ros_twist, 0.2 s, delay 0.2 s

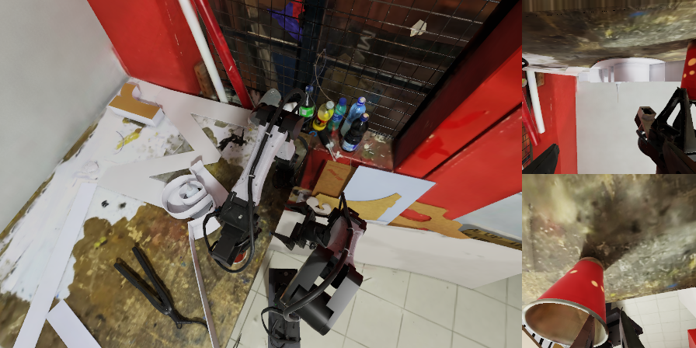R 137 81 88, 1 9 -100, -66 -75 -7, 21. L 21 11 125, 84 -39 -38, 43 90 1, 92. Camera 78 230 895, 1 -44 -90, -100 -3 0

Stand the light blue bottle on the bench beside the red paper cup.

right_twist: {linear: {x: 0.033, y: -0.059, z: 0.169}, angular: {x: -0.03, y: -0.04, z: -0.03}}
right_gripper: {position: 0.022}
left_twist: {linear: {x: 0.000, y: 0.000, z: 0.000}, angular: {x: 0.00, y: 0.00, z: 0.00}}
left_gripper: {position: 0.092}
